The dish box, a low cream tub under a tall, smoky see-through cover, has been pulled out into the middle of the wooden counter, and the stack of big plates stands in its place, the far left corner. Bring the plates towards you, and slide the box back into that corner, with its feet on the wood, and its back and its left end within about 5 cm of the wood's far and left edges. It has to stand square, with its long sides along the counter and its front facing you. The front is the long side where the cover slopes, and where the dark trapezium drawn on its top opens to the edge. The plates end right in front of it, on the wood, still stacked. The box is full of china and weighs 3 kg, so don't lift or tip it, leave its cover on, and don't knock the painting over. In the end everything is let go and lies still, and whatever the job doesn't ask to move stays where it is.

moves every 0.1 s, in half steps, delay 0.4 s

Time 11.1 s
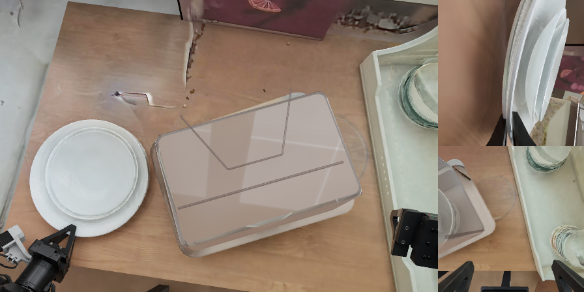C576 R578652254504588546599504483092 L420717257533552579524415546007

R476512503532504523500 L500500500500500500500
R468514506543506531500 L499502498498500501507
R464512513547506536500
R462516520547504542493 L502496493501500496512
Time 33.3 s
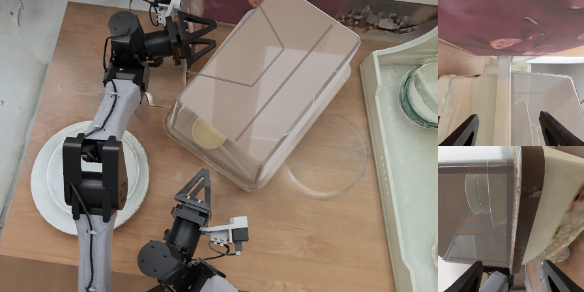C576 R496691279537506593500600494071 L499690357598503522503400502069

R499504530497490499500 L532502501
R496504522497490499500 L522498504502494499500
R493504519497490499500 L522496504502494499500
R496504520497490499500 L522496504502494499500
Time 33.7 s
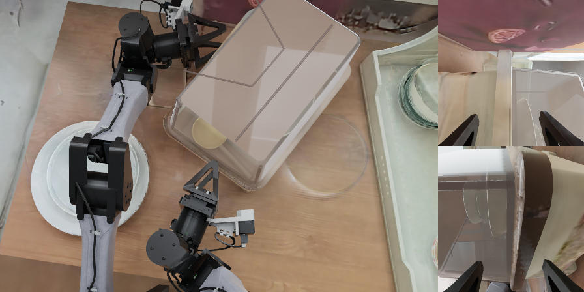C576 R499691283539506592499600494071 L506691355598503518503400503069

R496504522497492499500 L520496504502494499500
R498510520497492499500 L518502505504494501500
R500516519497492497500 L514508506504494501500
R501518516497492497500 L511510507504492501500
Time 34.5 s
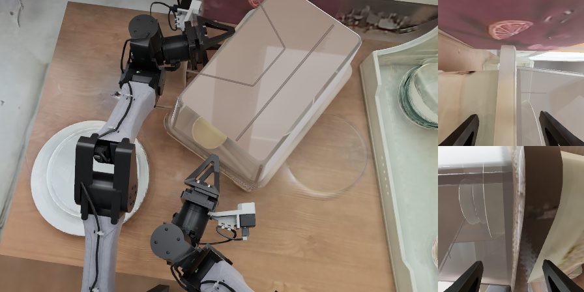C576 R499692285538505592498600495062 L509691354598504518503400504060

R505504511497496497477 L509508501504496501478
R505506511497496497478 L511508501504498499479
R505506511497496497478 L511508501502498499479
R505506511496496495478 L511510501502498499479
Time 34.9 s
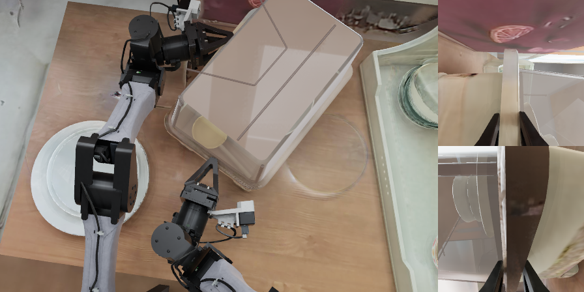C576 R498693286536506593498600494022 L509692355598504520503400504022

R507506510494496495490 L511510501
R505506511494496495490 L511510501
R505506511494496495490 L511510501
R507506510494496495490 L511510501
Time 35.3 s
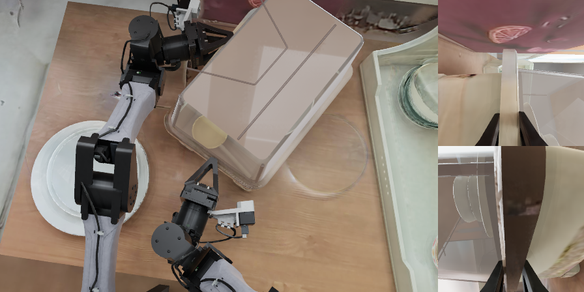C576 R498693286536506593498600495022 L509692355598503520503400503021

R505506511494496495490 L511510501
R505506511494496495490 L510510499
R507506510494496495490 L510510499
R507506510494496495490 L508508500
R507506510494496495490 L508508500
R505506511494496495490 L508510500
R507506510494496495490 L508510500
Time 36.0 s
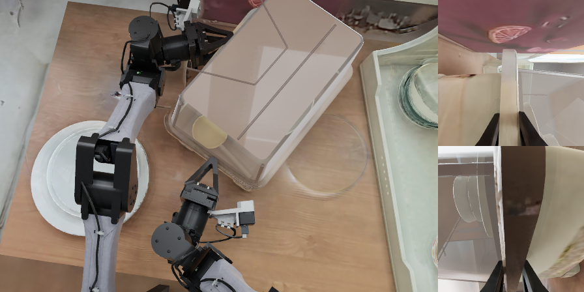C576 R498693286536506593498600495022 L509692355598503520502400503021

R507506510496496495490 L508508500
R507506510496496495490 L508508500
R507506508496496495490 L508508500
R507506510496496495490 L508508500
R507506510496498495490 L508508500
R507506510496498495490 L508508500
R507506510496496495490 L508508500
R507506510496496495490 L508508500
R507506510496496495490 L508508500
R507506510496498495490 L508508500
R507506510496498495490 L506508500
R507506510496496495490 L506506500
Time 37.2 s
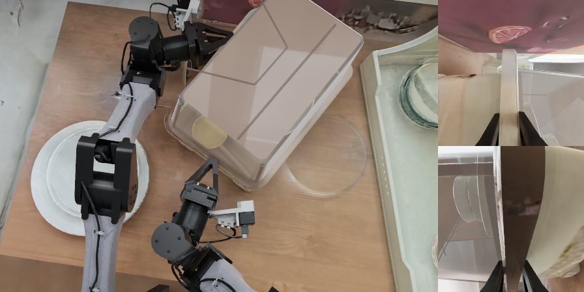C576 R498693286536506593498600495022 L509692355598503521502400503021

R507506510496496495490 L506506500
R507506510496496495490 L508506500
R513506507496498495490 L498506501501496502490
R518504505496500495490 L488504502
R531502499498506494490 L464500505503490501490
R544500493500510494490 L440496508503486501490
R555498487501512491490 L416494507502484499490
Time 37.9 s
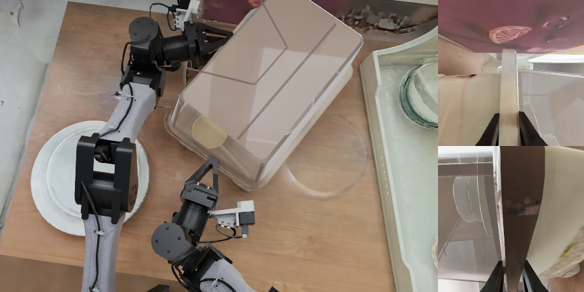C576 R498693286536506593498600495022 L509692355598503521502400503021

R564496482501516491490 L399492506500482500490
R565492480502512493490 L385490502500480500490
R564490478502510493490 L374490497498478501490
R562488478500504494490 L364490492496476501490
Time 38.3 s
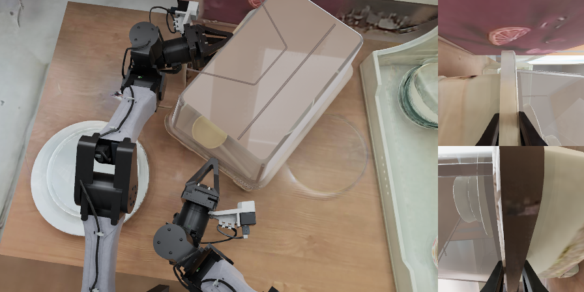C576 R499693285535505593499600495022 L508692355597501525501400501021

R557486480501500496490 L354492487496474501490
R553486481501496496490 L350492482497474503490
R550484485501494497490 L346492477495474504490
R550484486501492497490 L348494470495474504490
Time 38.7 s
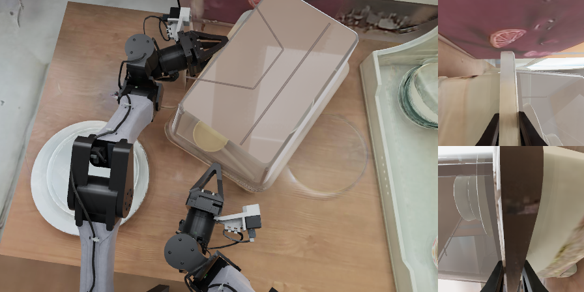C576 R500694283529504596500600496022 L504692353594500535500400500021

R549482489501492497490 L351494465495472504490
R550482491504490499490 L353494460497472503490
R553480494504490499490 L358494454497472503490
R558480499504490499490 L364496448497472503490
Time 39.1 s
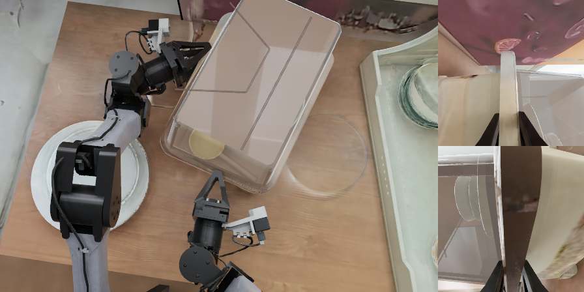C576 R500694279516504599500600496022 L493692349588500548500400501021

R561478502504490499490 L371496444497470503490
R565478507506490498490 L378498437495470504490
R500500500500500500490 L500500500500500500490
R500500500500500500490 L500500500500500500490
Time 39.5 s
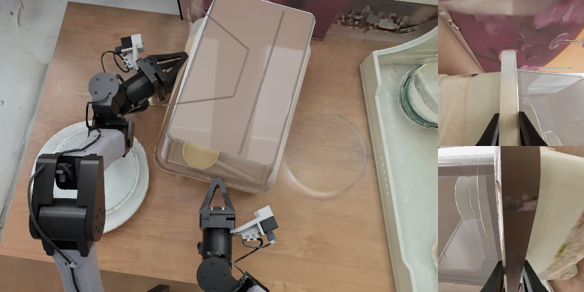C576 R500694276499504600501600496022 L480692343579501562500400501021

R502498506 L510502512498508501490
R507498502 L499502504496504501490
R504498501 L499502503496506501490
R504498501 L501502502496506501490
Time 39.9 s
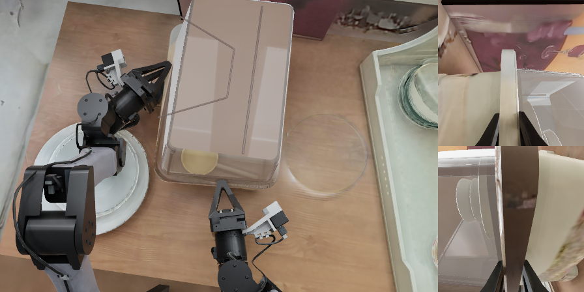C576 R502694276492505600501600495022 L475692341572500569499400500021

R513496502500504500490 L491502499496504501490
R522496504501506502490 L482502495496502501490
R540492508503512503490 L462504485496496501490
R556490512504514505490 L442504476496492501490
R565488513506512505490 L429506461494488502490
R572488515506510505490 L421508453493486504490
R574488517503506503490 L413502443493484504490
R575488519503504503490 L413504435493484504490
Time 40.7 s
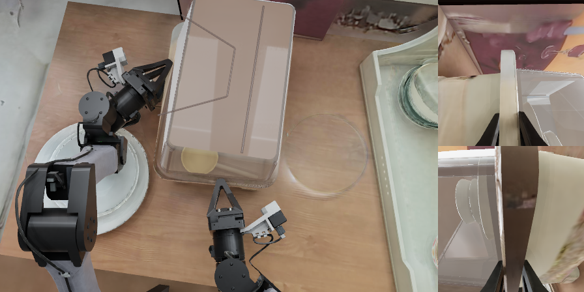C576 R502694276491504599501600496022 L474692340571499571499400499021

R580486529503502503490 L417506427491484505490
R583486539503502503490 L422506424492484507490
R590484554503500503490 L429506419492482507490
R592484566503498501490 L440508416492484507490
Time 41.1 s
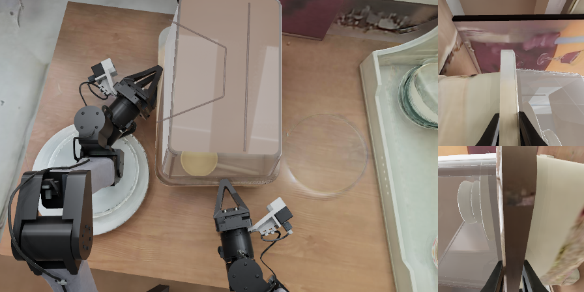C576 R504694276481504598502600497021 L467692335561499579498400500021

R589484579503496501490 L454508420492484507490
R586484588503494501490 L466510425489484505490
R578488602502492499490 L472512436489482505490
R500500500500500500490 L500500500500500500490
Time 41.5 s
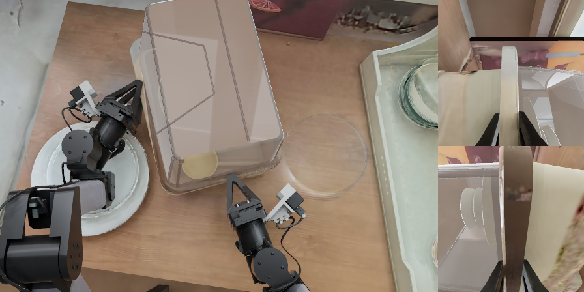C576 R508694280465503594503600498022 L456692327546500589498400501021

R500500500 L500500500500500500490
R493504471497512499490 L512506519498510501490
R501502477498506501490 L512504511498510501490
R501502477 L512504511496510501490
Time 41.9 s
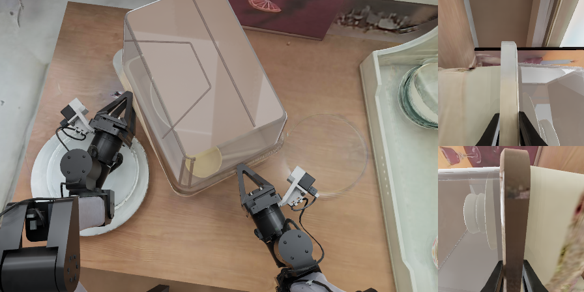C576 R513693286454502589502600499021 L452692321535500594497400501021

R502502479 L512502511496510501490
R502502479 L511502509494510500490
R502502479 L511502509494510500490
R508502485498504501490 L512504505494510502490
